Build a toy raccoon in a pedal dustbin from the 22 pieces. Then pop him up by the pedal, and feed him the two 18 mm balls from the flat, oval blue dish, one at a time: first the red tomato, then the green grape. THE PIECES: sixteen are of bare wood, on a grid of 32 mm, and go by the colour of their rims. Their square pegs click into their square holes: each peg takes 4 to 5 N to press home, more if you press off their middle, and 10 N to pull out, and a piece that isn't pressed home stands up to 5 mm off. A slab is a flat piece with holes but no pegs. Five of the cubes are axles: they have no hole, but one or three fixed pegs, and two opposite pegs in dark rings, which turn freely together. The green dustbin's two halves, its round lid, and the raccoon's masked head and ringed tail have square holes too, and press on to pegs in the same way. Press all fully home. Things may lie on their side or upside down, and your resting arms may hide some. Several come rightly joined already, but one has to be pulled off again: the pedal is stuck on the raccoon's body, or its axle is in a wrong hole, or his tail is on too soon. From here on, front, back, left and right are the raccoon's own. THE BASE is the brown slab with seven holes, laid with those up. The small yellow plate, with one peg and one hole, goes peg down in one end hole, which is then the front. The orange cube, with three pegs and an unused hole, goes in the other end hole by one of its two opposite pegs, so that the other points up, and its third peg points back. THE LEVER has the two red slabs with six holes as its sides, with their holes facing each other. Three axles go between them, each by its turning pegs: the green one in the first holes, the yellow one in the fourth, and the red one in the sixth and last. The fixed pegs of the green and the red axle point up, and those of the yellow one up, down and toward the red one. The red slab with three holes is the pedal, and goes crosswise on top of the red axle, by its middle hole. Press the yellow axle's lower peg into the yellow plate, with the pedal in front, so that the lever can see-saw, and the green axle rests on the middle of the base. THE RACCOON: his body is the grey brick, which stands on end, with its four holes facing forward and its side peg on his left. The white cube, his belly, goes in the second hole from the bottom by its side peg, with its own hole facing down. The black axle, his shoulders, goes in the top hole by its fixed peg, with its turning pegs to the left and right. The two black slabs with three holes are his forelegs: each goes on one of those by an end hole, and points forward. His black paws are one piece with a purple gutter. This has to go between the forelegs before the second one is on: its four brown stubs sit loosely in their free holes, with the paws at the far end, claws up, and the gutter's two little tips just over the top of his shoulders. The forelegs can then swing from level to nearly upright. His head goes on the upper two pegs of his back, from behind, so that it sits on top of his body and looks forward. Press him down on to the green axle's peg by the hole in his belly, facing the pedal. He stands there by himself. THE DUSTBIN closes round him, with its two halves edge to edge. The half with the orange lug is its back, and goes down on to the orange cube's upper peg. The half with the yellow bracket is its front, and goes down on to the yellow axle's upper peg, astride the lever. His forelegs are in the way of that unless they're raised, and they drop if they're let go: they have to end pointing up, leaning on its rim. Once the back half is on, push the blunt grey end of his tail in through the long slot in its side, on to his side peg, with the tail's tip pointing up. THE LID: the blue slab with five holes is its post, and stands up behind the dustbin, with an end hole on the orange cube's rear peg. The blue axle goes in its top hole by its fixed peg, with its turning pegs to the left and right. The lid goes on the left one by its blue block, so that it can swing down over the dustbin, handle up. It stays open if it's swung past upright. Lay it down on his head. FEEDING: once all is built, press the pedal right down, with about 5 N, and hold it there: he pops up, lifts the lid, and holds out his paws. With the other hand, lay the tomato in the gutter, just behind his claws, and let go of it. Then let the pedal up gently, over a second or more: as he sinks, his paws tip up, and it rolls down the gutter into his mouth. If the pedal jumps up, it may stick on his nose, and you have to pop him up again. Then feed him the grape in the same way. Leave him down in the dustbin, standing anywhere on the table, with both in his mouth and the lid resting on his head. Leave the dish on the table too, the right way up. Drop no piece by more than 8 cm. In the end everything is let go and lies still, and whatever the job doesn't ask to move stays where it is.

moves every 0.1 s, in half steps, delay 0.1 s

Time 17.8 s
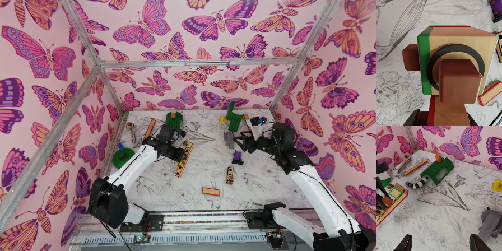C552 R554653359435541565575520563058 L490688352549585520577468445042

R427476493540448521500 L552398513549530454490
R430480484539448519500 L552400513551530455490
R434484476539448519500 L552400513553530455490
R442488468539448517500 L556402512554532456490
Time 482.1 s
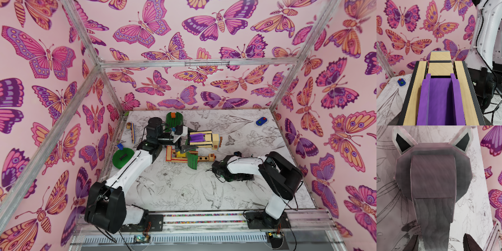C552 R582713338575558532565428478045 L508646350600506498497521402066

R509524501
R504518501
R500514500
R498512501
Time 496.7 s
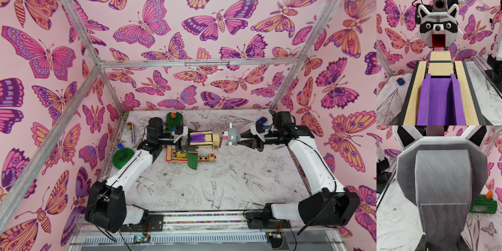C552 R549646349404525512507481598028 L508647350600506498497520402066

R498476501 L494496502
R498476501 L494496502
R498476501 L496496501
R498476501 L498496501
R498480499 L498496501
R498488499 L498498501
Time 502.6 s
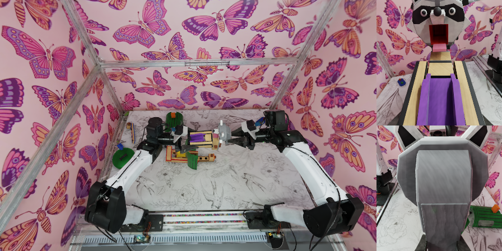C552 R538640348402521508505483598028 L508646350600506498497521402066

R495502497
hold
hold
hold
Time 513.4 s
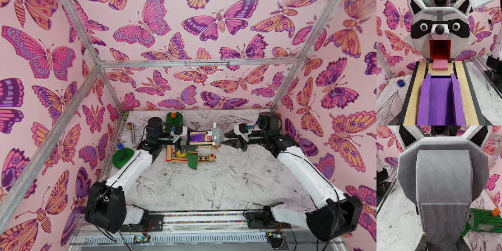C552 R532643348402520509505479598028 L508646350600505497496522402066

R501502504 L500502500498498501527
L500502500498500501524
R504496505 L501508496492502502500
R502492506 L500510494489502504500
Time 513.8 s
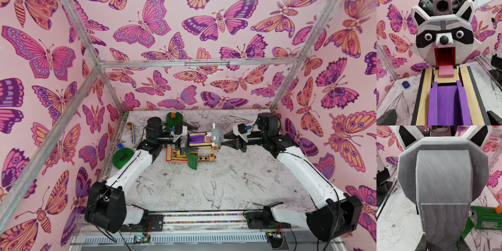C552 R532645347403522509505482598028 L508645351600504499498526403092

R502492506 L500512494487502504500
R502492506 L500512494487502504500
R502492506 L500512494486502502500
R502492506 L500512492486504502500
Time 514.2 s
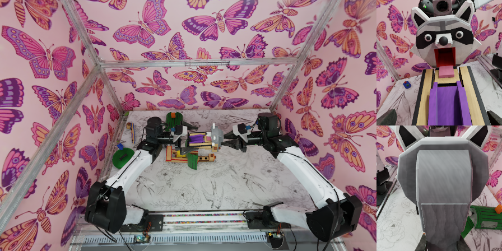C552 R532645347403522509505483598028 L508645351600504500498527404092

R502492506 L500512492486504502500
R502492506 L500514492484504503500
R501492504 L500516492483504505500
R501492502 L500516492483504505500
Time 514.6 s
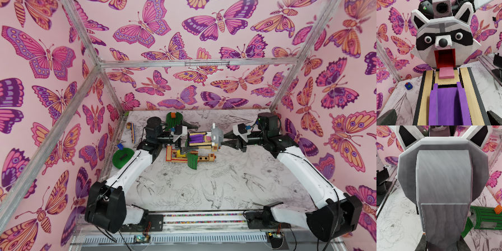C552 R532645348403522509505482598028 L508644351600504500499529404092

R500494500 L500518492480504504500
R500494500 L500516492482504503500
R500496500 L500514492482504503500
R500496500 L500516492482504503500
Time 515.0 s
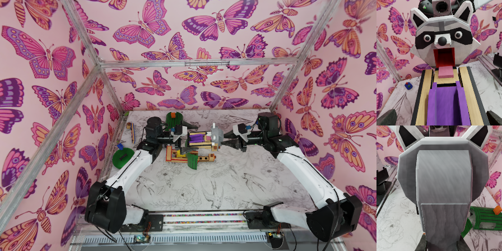C552 R532645348403522509505481598028 L508644351600504500499529404092

R500496500 L500516492480504504500
R500496500 L500516492480504504500
R500496500 L500516492480504504500
R500496500 L500516492480504504500
R500496500 L500516492480504504500
R500496500 L500516492482504503500
R499496498 L500514492485504505500
R501496498 L500510494490502503500
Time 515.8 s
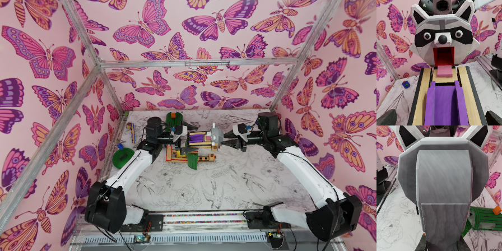C552 R532645348403522509505480598028 L508645351600504499498526403092

R501496498 L501508496492502502500
R501496498 L501504496
R501496498 L501504496
R501496498 L501502496
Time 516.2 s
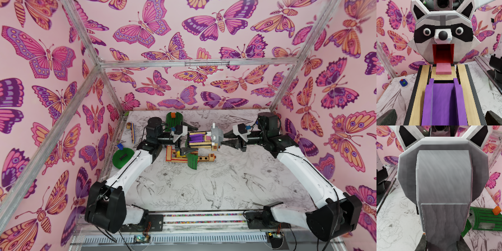C552 R531645348403521509505480598027 L508646351600505499498523403092

R499496498 L501502496
R499496498 L501502496
L501502496
L472500496
R501496498 L443500497
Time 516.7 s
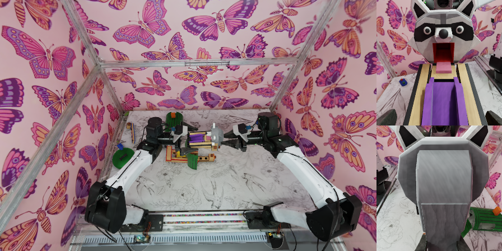C552 R532644348403521509505480598028 L508646350600505499498522402092

L417496496492498502500
R501498498 L409492488487498504500
R502498499500498500490 L439490479489502504500
R492514515495498504490 L463498476479500506500
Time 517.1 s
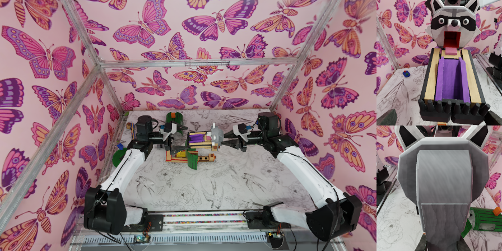C552 R532644348403521509504480598028 L495646353600507504502516401092

R483528532489496505490 L479512471465496509500
R475548549484496509490 L482516474455492512500
R471564557480496508490 L480514477452486515500
R473566550480496508490 L480516477453484517500
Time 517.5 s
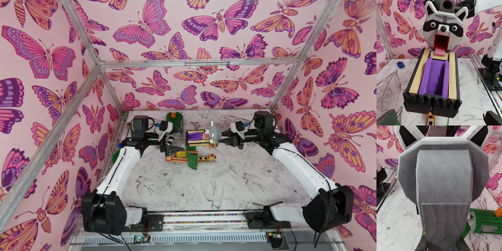C552 R530649353402519506503484599028 L491646350599512504504500400092

R475558543484496509490 L480520477451482517500
R478548532488496510490 L479522473450480520500
R480544525488494510490 L479522473448480520500
R481540518490494509490 L478522469448480520500
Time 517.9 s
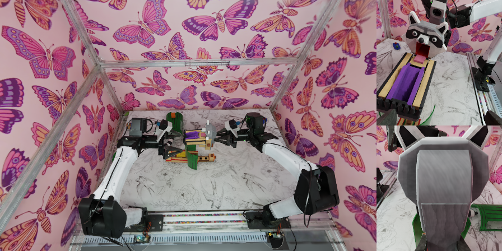C552 R527659361401516504503493600028 L489649348597521508513478403092

R483538513490494507490 L477522465446480521500
R485534507491496505490 L476522461446480521500
R486528502491496505490 L476522457446480521500
R489520499492496502490 L477522453446480523500
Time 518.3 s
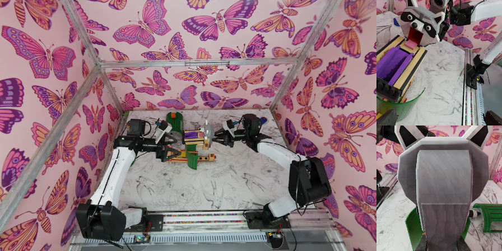C552 R525664364401512502501497600028 L486651344594533510524457413092

R490514495494496502490 L480524450446482523500
R492512494 L483528451447482526500
R492510494 L487534450448482528500
R492514494493500498490 L492544452451484532500
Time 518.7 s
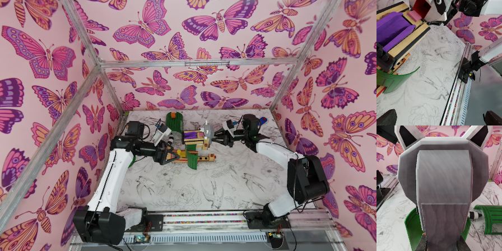C552 R525664365401510500500497600028 L484654338589545509537441428092

R492514494493500498490 L498548453454484535500
R492516494493500498490 L500554460458482540500
R492516494493500498490 L500560466461480543500
R492516494493500498490 L498566473466476546500
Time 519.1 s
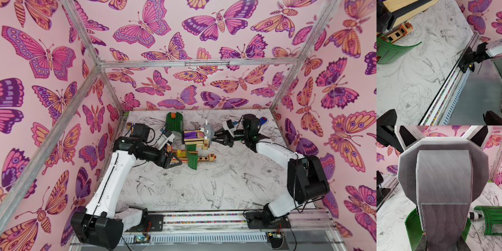C552 R525664365401510500500497600028 L484660332581558504549435442092

R492516494493500498490 L497570476468472547500
R492516494493500498490 L494570481475468549500
R492516494493500498490 L492568488480464550500
R494518494493500496490 L490564495488460550500
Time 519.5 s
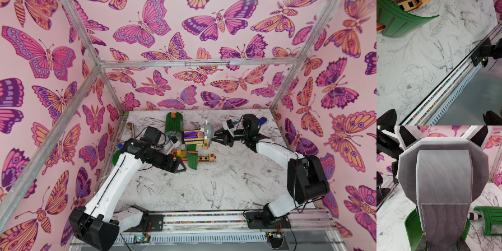C552 R525664365400510500500497600028 L487669327564577499570442458092

R494518494493500496490 L487560500494456548500
R492518494493500496490 L486554502501452546500
R492518494493500496490 L486548508507450542500
R492516494493500496490 L487540512514448538500
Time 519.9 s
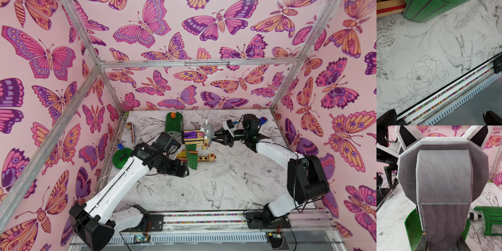C552 R525664365400510500500497600028 L487676325547588503585456471092

R494518494493500496490 L486534517519444534500
R494516494493500496490 L489526518528444529500
R492516494493500496490 L489520520532442524500
R492516494493500498490 L492510521536442516500
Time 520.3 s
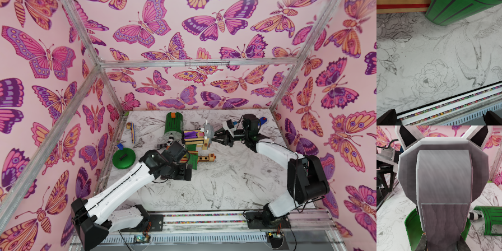C552 R525664365400510500500497600028 L489681324528594518596474488092

R492516494493500498490 L493502525541442511500
R492516494493500498490 L497494524543444504500
R492516494493500498490 L499490523546446499500
R494516494493500496490 L501484523548448492500
